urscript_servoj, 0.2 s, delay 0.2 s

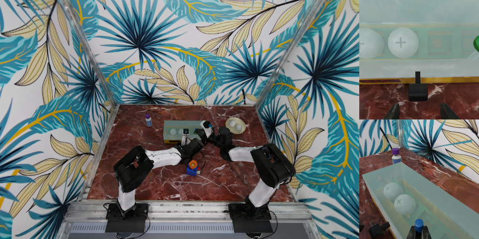R joints 23 100 40 47 -24 -7, 400 -59 142, 65 73 -22, 75 -66 0, 7. L joints -53 107 64 -11 -38 -40, 346 12 82, 76 -1 -65, -1 -100 0, 43. Camera -106 55 889, 62 -1 -78, 0 -100 1
servoj([0.4071, 1.7437, 0.6992, 0.8132, -0.4225, -0.1233]) # right
rq_move(236) # right
servoj([-0.9253, 1.8598, 1.1203, -0.1919, -0.6591, -0.7007]) # left
rq_move(136) # left

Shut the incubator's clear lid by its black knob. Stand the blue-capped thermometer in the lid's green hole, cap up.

servoj([0.4078, 1.7873, 0.6836, 0.8848, -0.4175, -0.1036]) # right
rq_move(255) # right
